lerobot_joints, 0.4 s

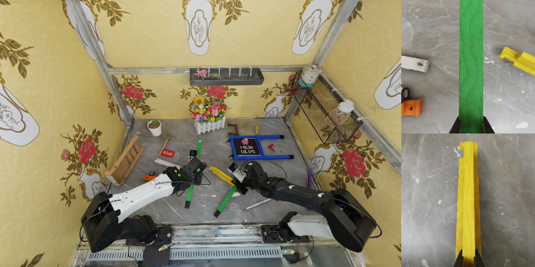R joints 34 72 26 -3 -9 -11, 234 -102 63, 43 51 -75, 77 -64 0, 10. L joints -51 74 51 -36 -21 -34, 242 104 142, 58 -13 -81, -19 -98 2, 20. Camera -140 64 889, 65 0 -76, -1 -100 -1
{"right_j1.pos": 34.5, "right_j2.pos": 72.3, "right_j3.pos": 26.4, "right_j4.pos": -2.6, "right_j5.pos": -9.2, "right_j6.pos": -11.2, "right_grip.pos": 10, "left_j1.pos": -51.4, "left_j2.pos": 73.8, "left_j3.pos": 50.7, "left_j4.pos": -36.0, "left_j5.pos": -21.4, "left_j6.pos": -33.5, "left_grip.pos": 21}

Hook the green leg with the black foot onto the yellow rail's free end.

{"right_j1.pos": 34.3, "right_j2.pos": 71.4, "right_j3.pos": 27.2, "right_j4.pos": -2.9, "right_j5.pos": -9.8, "right_j6.pos": -11.5, "right_grip.pos": 0, "left_j1.pos": -51.4, "left_j2.pos": 73.8, "left_j3.pos": 50.7, "left_j4.pos": -36.0, "left_j5.pos": -21.4, "left_j6.pos": -33.5, "left_grip.pos": 0}
